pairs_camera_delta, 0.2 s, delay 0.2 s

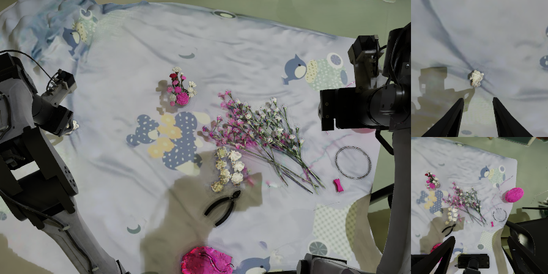R 259 -51 652, -2 -5 100, 100 -4 2, 92. L -373 -35 921, 8 24 97, 91 37 -17, 51. Camera 886, 0 -43 -90

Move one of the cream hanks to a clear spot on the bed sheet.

L: position x=+0 y=-2 z=+4 rotation rx=+0.4 ry=+2.4 rz=+1.0 grip=-1
